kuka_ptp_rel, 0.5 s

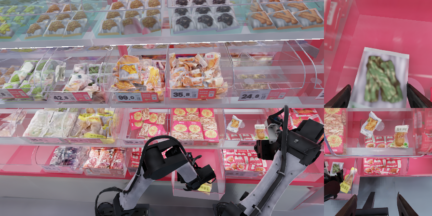R joints -48 46 67 -81 -27 -38, 161 -313 162, 64 -3 -77, -4 -100 0, 55. L joints -67 125 55 -6 -40 -65, 244 -42 -164, 68 8 -73, 8 -100 -3, 79. Camera -240 34 750, 74 5 -67, 2 -100 -6

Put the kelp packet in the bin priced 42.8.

R: GRIP(55.3)
L: PTP_REL {A1 -2.33, A2 -5.99, A3 -0.01, A4 -6.76, A5 -0.79, A6 -2.65}
L: GRIP(75.4)
